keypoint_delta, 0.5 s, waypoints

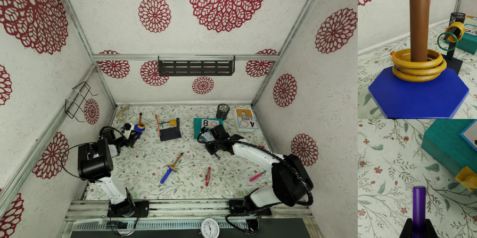R 176 782 438, -26 87 42, 80 -5 60, 12. L -251 768 523, 68 24 69, 71 1 -70, 19. Camera 885, 0 77 64, 100 0 0

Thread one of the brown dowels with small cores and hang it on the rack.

R542535479520516463499520451 L500500500486500513513501487
